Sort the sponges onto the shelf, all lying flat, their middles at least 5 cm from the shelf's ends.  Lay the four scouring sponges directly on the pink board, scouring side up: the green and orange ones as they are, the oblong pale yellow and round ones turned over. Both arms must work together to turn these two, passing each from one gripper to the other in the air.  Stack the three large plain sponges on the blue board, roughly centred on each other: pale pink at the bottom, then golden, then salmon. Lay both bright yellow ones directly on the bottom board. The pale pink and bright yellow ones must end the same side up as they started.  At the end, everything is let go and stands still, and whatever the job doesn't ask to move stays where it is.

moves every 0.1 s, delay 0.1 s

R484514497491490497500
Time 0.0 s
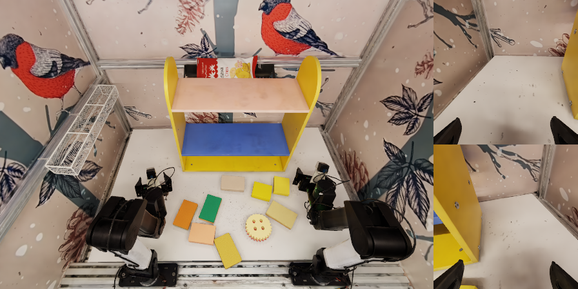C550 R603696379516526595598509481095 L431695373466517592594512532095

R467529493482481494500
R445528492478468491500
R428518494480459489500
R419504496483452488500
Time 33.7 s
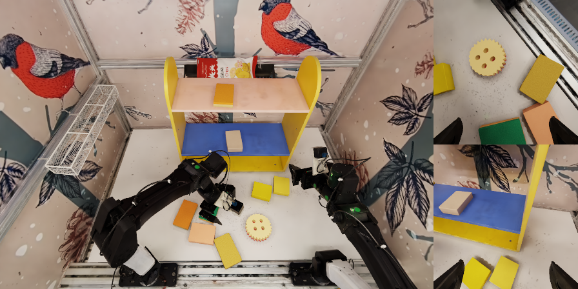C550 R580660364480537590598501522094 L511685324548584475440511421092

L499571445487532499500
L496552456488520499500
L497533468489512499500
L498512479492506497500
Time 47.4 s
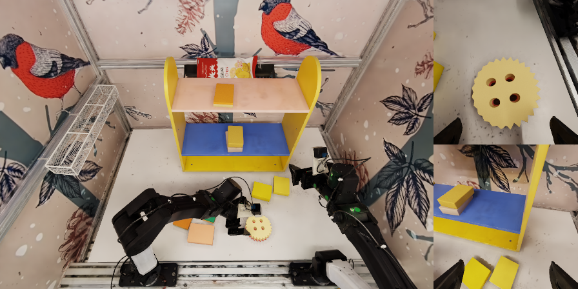C550 R580660364480537590598501522094 L533707326570571490486500401093

L500498502
L500498502
L500498502
L500499502
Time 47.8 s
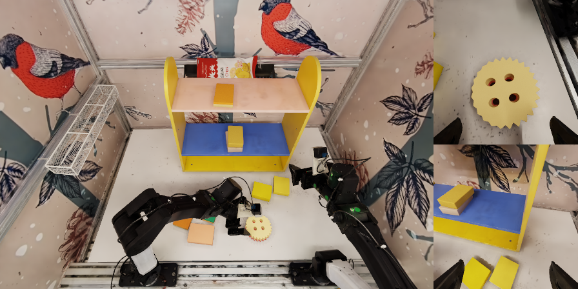C550 R580660364480537590598501522094 L533707326570571490486500401093

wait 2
L505501504503499498500
L510502506504499496500
L514513506504499496500
L515524504502499498500
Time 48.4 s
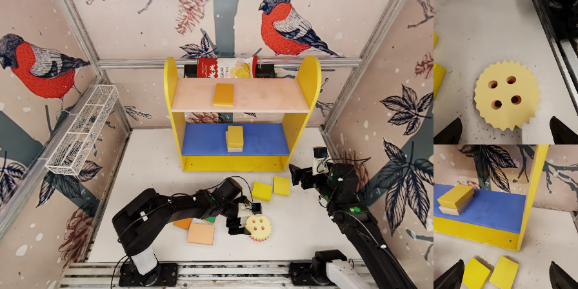C550 R580660364480537590598501522094 L534706327571570491486502401093

L513533500
L510534498500498501500
L506529498500498502500
L501527497499497503500
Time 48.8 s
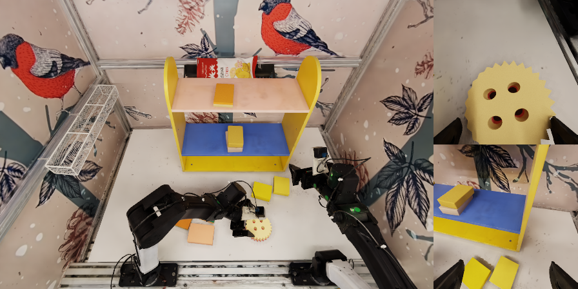C550 R580660364480537590598501522094 L539714327571569490485501401093

L498519499500497502500
L497511501501497501500
L496508500501497501495
L496508500500498502495
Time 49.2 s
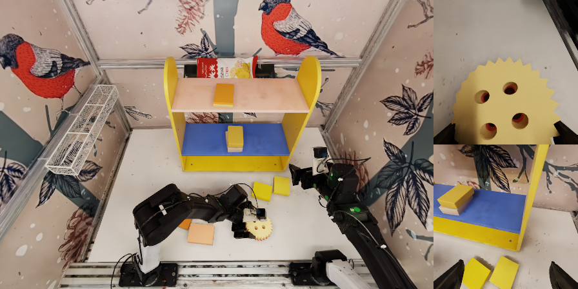C550 R580660364480537590598501522094 L540717327571569490485501401093

L495509499500498502494
L495509499500498502494
L495509499500498502494
L495509499500498502494
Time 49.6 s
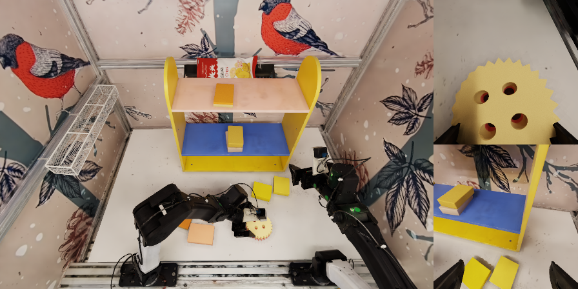C550 R580660364480537590598501522094 L540717327571569490485501401084

L495508499500498502494
L496507499500498502495
L497506499500499502495
L497505499500499502507
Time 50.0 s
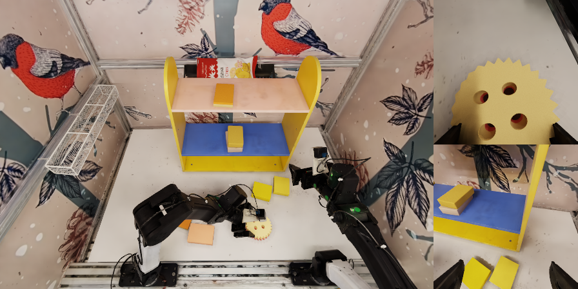C550 R580660364480537590598501522094 L539718327571570491486502401083

L497505499
L497504499
L497504499
L497504499
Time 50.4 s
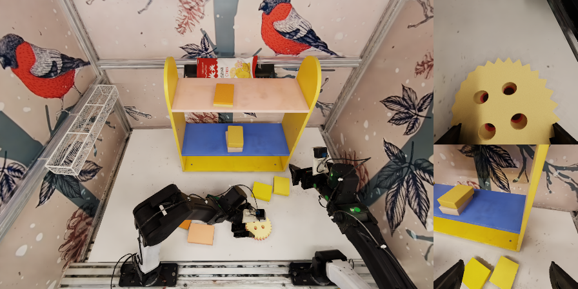C550 R580660364480537590598501522094 L539718327571570492487502401083

L497504499
L497504499
L497504499
L498503499
L498503498
L498503498
L498503499
L498503499
L493503496497500504500
L489502493495500506500
L489489495498502505500
L489474498501503502500
R487499495498495511500 L489447508514505494500
R475498490496491523500 L493421519526508484500
R463497483492486536500 L492408527539511475500
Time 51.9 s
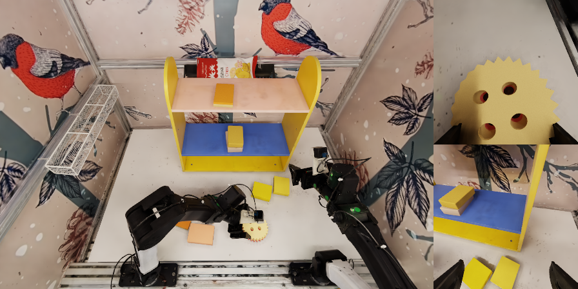C550 R579660364478537590597504523094 L534714325567574492484504401083

R456498477489482544500 L491405532548513470500
R453500472485479549500 L487413529553514471500
R451501468482477551500 L488414528557514471500
R451496465479475551500 L488409526560513471500
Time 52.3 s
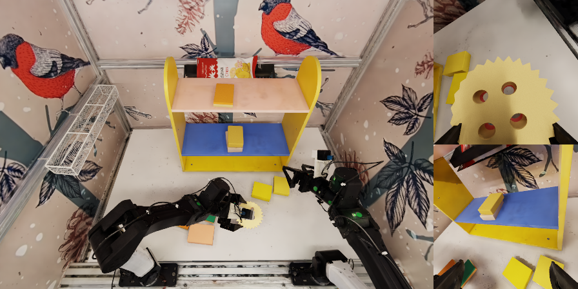C550 R569658358452530582584543533094 L527696332579560510479542412083

R453491463478474550500 L487404524563513470500
R455488461475472548500 L486402518564512472500
R457488458473470545500 L483402514565512474500
R463488461472473540500 L482407510561510478500
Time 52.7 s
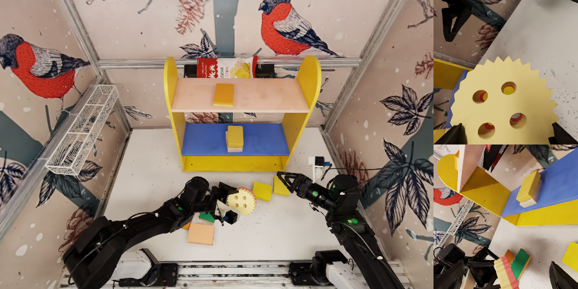C550 R557657349425516565546583532094 L519682339589537528484581444082

R466489464473475536500 L480413508557508480500
R459495471473477528500 L484426503546507484500
R449502478474478521500 L488438499537506487500
R454505487481483512500 L495448494527506489500
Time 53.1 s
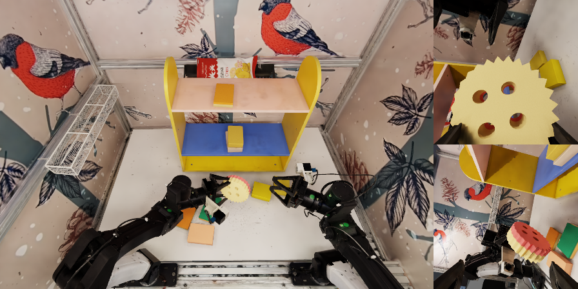C550 R545654339409501542508599514094 L513669345592515536492598480082

R467507496487491506500 L498455493521506490500
R486503502495499503500 L499459492517505491500
R496498503500502503500 L499461493515505492500
R499498502 L499463494514504492500
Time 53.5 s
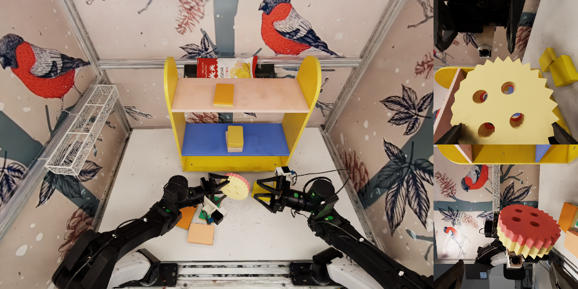C550 R534657337404501529501600498094 L512666344593510535493599489082

L499463494513504492500
R499502500 L499466495512503492500
R499503500 L500473497509502494500
R499504500 L500481499506501496500
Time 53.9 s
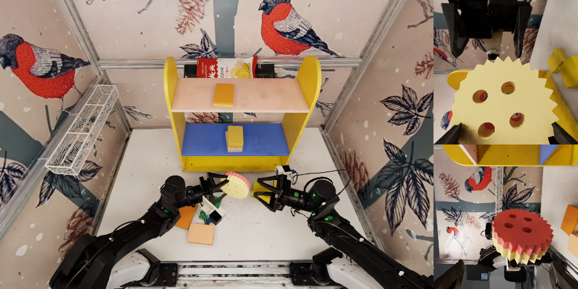C550 R534655337405499530499600500094 L512661343594504533497600497082

R499505500 L500488501504501498500
R499505500 L500491502
R499503499 L501494502
L501498502
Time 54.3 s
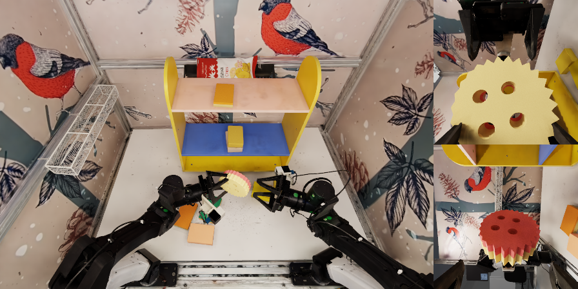C550 R534657337405500531499600499094 L512657343595500532500600501082

hold
L501503501
L500503501
L500503501
L500503501
L500503501
L500503501
L500503501
L500502501
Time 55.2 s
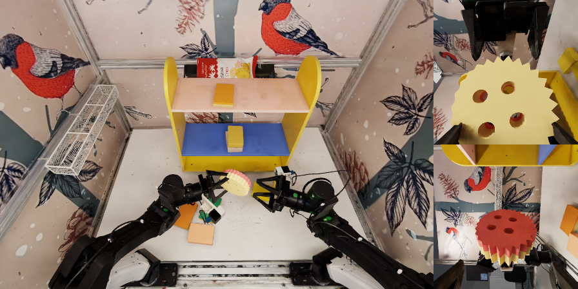C550 R534657337405500531500600499094 L512657343595499532500600502082

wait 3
R497497504502502500500
R494493508504503501500
R485493511504503501500
R478493514504502501500
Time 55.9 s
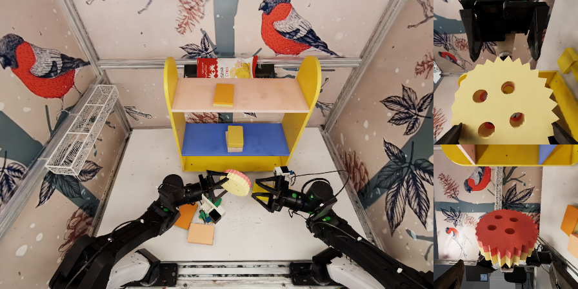C550 R532657337405500531500600499094 L512657343595500532500600502082

R473492513504501501500
R473487514505501501500
R479481512507502502500
R484482510506501502500 L501499498
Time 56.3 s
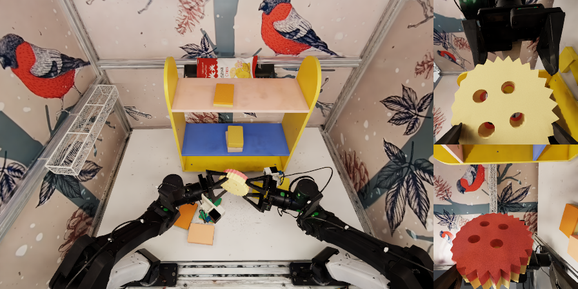C550 R524660339405503530501600496094 L511657344595500533499600501082

R491486508505501501495 L502498498
R495488508505501501495 L502498498
R497489506504501501494 L501498499
R497490506504501501494 L501498499
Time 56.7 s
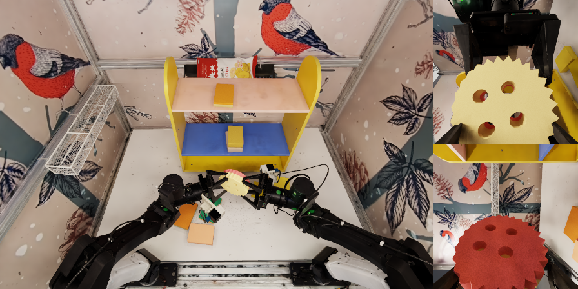C550 R521659340405501530501600498089 L511658344594501533499600500082

R498491505503501501494 L500498499
R498492505503501500494 L500497499
R498493504502501500494 L500497499
R499495503502501500494 L500498499
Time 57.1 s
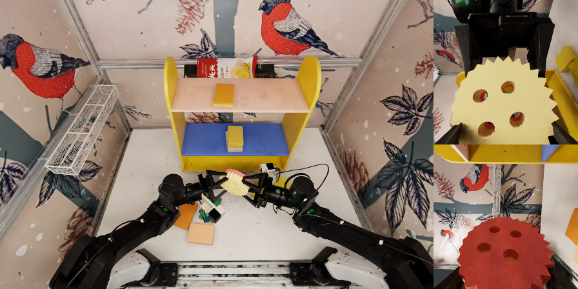C550 R521657341405500530500600501080 L511657344594500533499600501082

R499497502501501500494 L500499498
R499498501500500500494 L501500498
R500499501500500500495 L501500498
R500499501500500500507 L501501497
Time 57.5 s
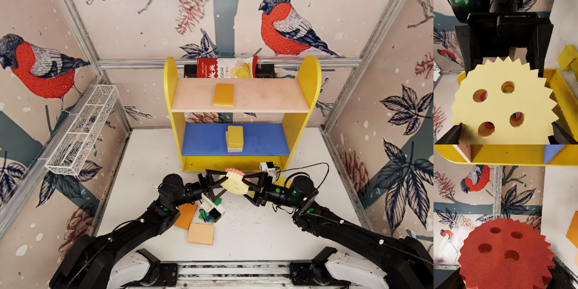C550 R521657341405500531500600501079 L511657344594500534500600501082

L501501497
L501501497
L501501497
L501501497
L501501497
L501501497
L501501497
L501501497
L501502498
L501502498
L501502498
L501502498
L501502498
L501502498499501500514
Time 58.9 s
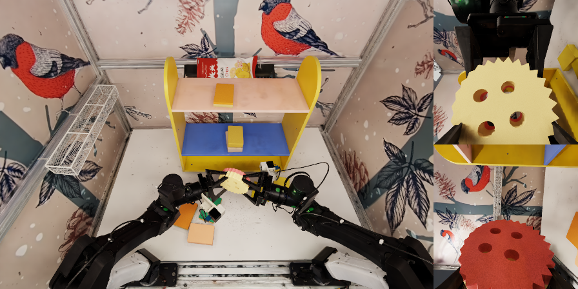C550 R521656342405500531500600502079 L511657344594499534500600502082

L501502498499501500512
L500501500499500500508
L496501506499496500500
L495501509499494500500
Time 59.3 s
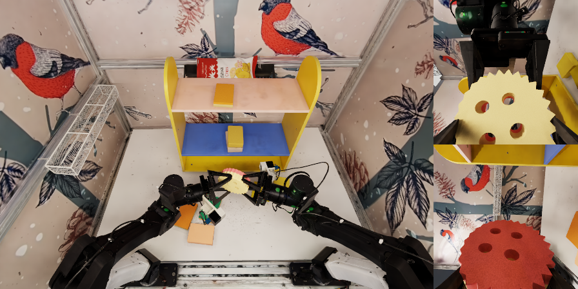C550 R521656342405500531500600502079 L513657341596500528500600501093

L495501509500494500500
L484508501495497501500
L474515492489500503500
R506515498496501495500 L451514496482492499500
